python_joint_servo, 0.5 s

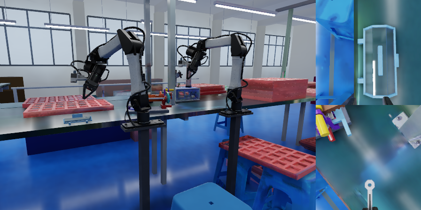R joints 21 88 85 -67 -15 -28, 305 -151 221, 24 36 -90, 79 -62 -4, 4. L joints 30 97 75 -60 -31 -56, 244 552 137, -16 51 -85, 98 1 -18, 25. Camera -882 649 288, 89 -42 -18, -43 -90 0
right.servo_j([0.362, 1.531, 1.492, -1.164, -0.254, -0.494])
right.gripper.move(0.004)
left.servo_j([0.520, 1.695, 1.313, -1.052, -0.547, -0.971])
left.gripper.move(0.025)

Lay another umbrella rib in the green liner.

right.servo_j([0.549, 1.624, 1.617, -1.085, -0.220, -0.414])
right.gripper.move(0.000)
left.gripper.move(0.024)
